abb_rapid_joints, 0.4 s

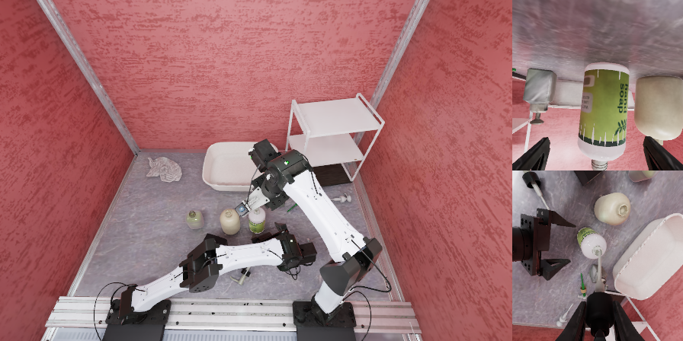R joints 35 96 112 -88 -1 -95, 278 -107 285, 25 18 -95, 73 61 31, 26. L joints -75 149 133 -82 -59 73, 261 -117 91, 80 30 -52, -40 91 -10, 88. Camera -110 -89 898, 64 1 -77, 1 -100 0
T_ROB_R: MoveAbsJ [35.1,95.9,111.5,-87.6,-0.9,-94.5], vmax, fine, tool0;
T_ROB_R: g_MoveTo 25.9;
T_ROB_L: MoveAbsJ [-75.3,149.4,133.3,-82.5,-58.6,73.2], vmax, fine, tool0;
T_ROB_L: g_MoveTo 87.5;

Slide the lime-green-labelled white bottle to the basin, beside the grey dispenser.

T_ROB_R: MoveAbsJ [34.8,94.7,110.1,-85.8,-0.3,-94.0], vmax, fine, tool0;
T_ROB_R: g_MoveTo 15.6;
T_ROB_L: MoveAbsJ [-74.8,150.5,133.3,-84.4,-57.8,74.2], vmax, fine, tool0;
T_ROB_L: g_MoveTo 87.7;
